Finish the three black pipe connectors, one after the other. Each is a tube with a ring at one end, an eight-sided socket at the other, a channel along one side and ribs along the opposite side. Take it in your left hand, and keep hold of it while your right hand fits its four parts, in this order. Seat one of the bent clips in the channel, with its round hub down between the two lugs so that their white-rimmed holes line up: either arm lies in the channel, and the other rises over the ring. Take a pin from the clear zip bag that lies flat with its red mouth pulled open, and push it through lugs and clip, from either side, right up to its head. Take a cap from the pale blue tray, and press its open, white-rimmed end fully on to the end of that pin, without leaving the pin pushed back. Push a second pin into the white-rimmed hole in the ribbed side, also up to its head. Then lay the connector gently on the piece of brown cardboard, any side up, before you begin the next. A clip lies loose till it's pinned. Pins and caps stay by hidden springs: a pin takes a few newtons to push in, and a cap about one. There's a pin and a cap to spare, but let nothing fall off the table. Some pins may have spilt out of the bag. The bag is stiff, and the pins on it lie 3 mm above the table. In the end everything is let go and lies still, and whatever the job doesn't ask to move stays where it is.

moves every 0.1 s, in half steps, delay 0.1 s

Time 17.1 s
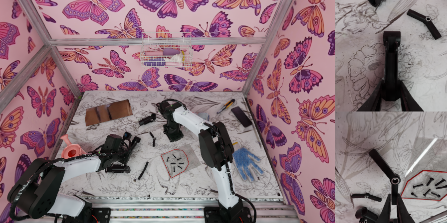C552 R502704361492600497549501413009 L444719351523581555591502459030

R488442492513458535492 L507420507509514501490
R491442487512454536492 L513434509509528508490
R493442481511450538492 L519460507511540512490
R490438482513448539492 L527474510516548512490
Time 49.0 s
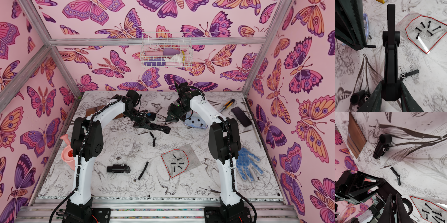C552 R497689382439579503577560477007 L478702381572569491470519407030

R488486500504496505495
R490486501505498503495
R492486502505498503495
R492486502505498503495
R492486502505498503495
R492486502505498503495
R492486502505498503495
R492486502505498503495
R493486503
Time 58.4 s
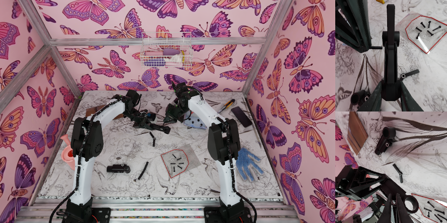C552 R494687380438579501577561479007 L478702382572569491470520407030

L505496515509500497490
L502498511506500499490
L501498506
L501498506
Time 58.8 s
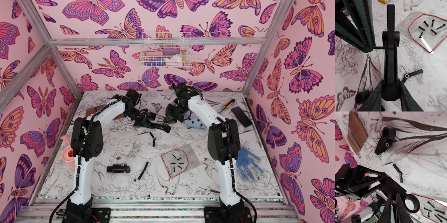C552 R494687380438579501577561479007 L478702383573568494470523407030

L501498506
L501498506
L501498506
L501498506
L501498506
L501498506
L501498506
L501498506
L501498506
L503496509506500499490
L504496517509500497490
L505496518511500498490
L506494520512500496490
L508492524515500495490
L506494520512500496490
L505496515508500498490
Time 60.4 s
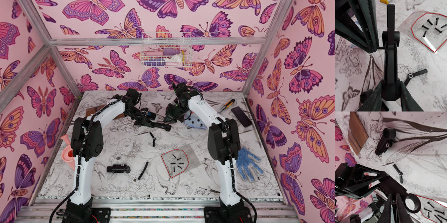C552 R495687380438578501577561479007 L479701385574567496471527408030

L502496511508500498490
L502496511507500497490
L502496511507500497490
L502496511506500499490
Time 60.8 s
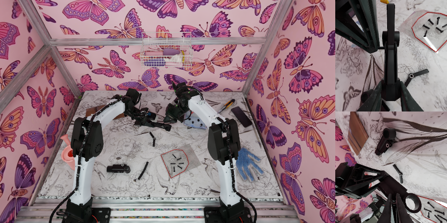C552 R494687380438578502577561479007 L479701386574567497471528408030

L502496511506500499490
L502496511506500499490
L502494511506500499490
L502496511506500499490
L502494511506500499490
L502494511506500499490
L502494511506500499490
L502494511506500499490
R503494514506502499514 L503502499502502501490
R508490529513504499514 L500508488496504502490
R508490529513504499512 L500508488
R506490528513504499500 L500508488
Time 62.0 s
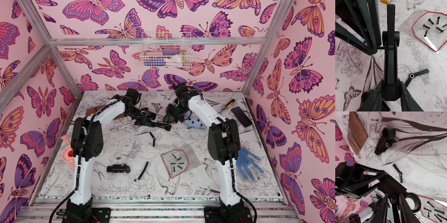C552 R495687380438579501577561479019 L479701386574567497471528409030

R506490528512502500500 L494510472487502506490
R505490525512502500500 L488514459477502509490
R505490525512502500500 L485516450474502512490
R505490525512502500500 L485516450474502512490
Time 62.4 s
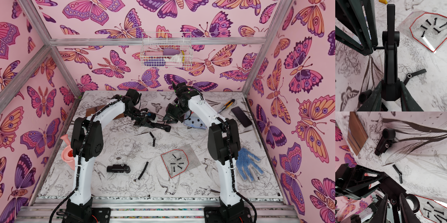C552 R495687380438579502577560479020 L479702384573568494470525408030

R503492518507502500500 L487510461477502509490
R501494513504500500500 L491508470483500508490
R500496504 L492504478487500506490
R498498499500498500500 L494502484491500503490
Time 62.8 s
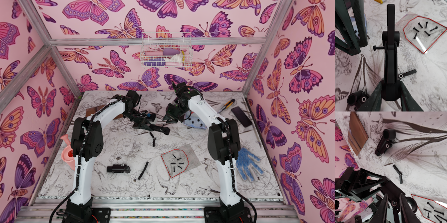C552 R495687381438579502577561479020 L477702380571569489469517406030

R497502493497498501500 L494500487491498503490
R497502493 L497500491493498503490
R496500495 L498500496496498502490
R498500496 L498500496
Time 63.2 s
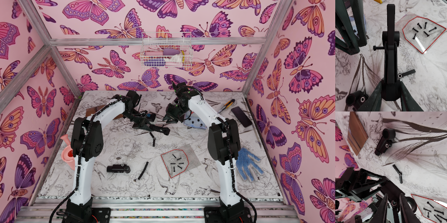C552 R495687380439579502577560479020 L477702379571569489469516406030

R497500498 L498500496
R497500498 L496500495
R497500498 L497500493
R497500498 L497500493
R497500498 L497500493
R497500498 L496500495
R497500498 L497500493
R497500498 L497500493
R497500498 L497500493
L497500493
L496500495
L496500495
L496500495
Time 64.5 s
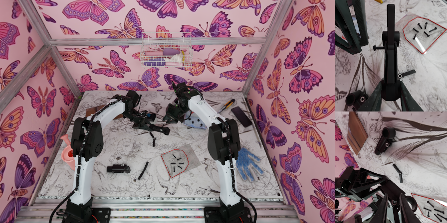C552 R495687380438579501577561479020 L477702379571569489470516406030

L498500496
L498500496
L498500496
hold
hold
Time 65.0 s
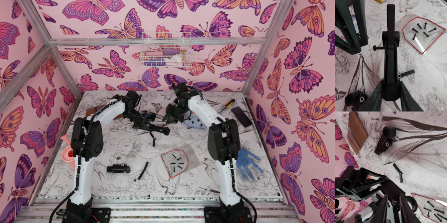C552 R494687380438579501577561479020 L477702379571569488470515406030

R497504501
R496508500498500499500
R496510500
R497508501
R501508503
R501508503
R501508503
R502508504
R502508504
R502508504
R501508503
R501508503
R501508503
R502508504
R502508504
R502508504
R501508503
R501508503
R501508503
R501508503
R501508503
R501508503
R501508503
R501508503
R501506503
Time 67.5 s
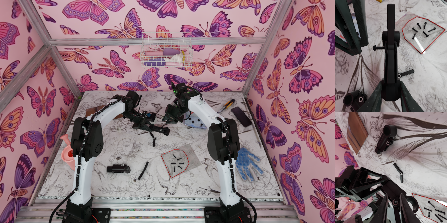C552 R494687379438579500577561480020 L477703379571570488470514406030

R501504503
hold
hold
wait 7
R501500503501500498480 L504496512507500497490
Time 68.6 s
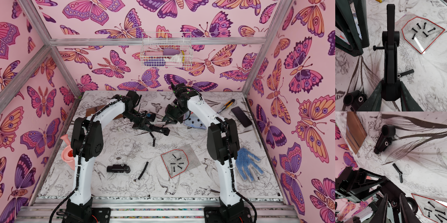C552 R494688380438579500577560479020 L477703379571570488470514406030

R501500503501500498480 L508496522513500494490
R502500501500500500494 L509494530518500495490
L513492532519500493490
R502504497 L509494527516500494490
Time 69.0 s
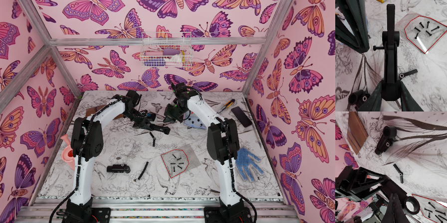C552 R494688380438579500577561479000 L478702381572569491470518406030

R502504494 L507494523513500494490
R500506488494498498500 L507490526513500494490
R499508480491496499500 L506488532516498494490
R495508471487496499500 L507482545522496492490
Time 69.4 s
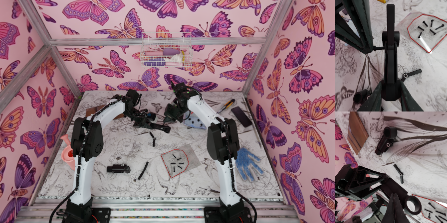C552 R493688380438578501577561480000 L478702383572569493470522407030

R493512462484494499500 L508478555527494491490
R493512462484494499500 L509476556527494491490
R494514461484494499500 L511476557528496490490
R494514458482494498500 L513474558528496490490
